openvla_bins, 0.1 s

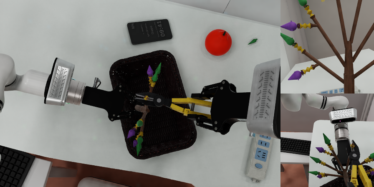R 105 24 601, -65 3 76, 21 -95 22, 32. L -4 36 799, 96 25 12, -24 97 -4, 15. Camera 1005, 0 -24 -97

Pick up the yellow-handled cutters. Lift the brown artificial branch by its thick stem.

134 130 127 123 126 130 189 128 128 128 128 128 128 0
